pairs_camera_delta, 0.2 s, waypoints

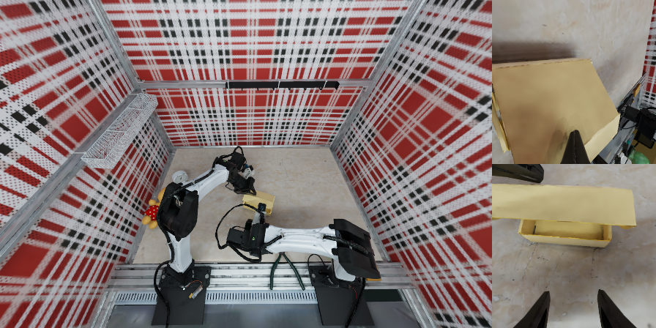R 53 265 698, 11 -5 99, 97 20 -10, 49. L 40 142 767, 65 56 51, 72 -25 -65, 0. Camera 799, -1 -64 -77

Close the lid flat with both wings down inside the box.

R: position x=+13 y=+5 z=+8 rotation rx=+1.5 ry=+3.6 rz=-2.3 grip=+1 | L: position x=-1 y=-2 z=-4 rotation rx=+0.5 ry=-0.3 rz=-0.2
